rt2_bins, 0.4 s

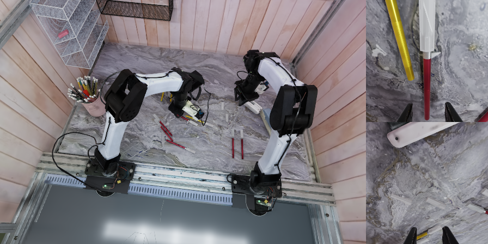R 346 -219 101, -7 13 -99, -88 -47 0, 24. L 291 48 33, -1 2 -100, -91 40 2, 34. Camera -192 -1 850, 47 3 -88, 11 -99 2

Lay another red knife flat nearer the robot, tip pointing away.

0 128 128 128 128 128 128 186 128 128 121 128 128 128 160
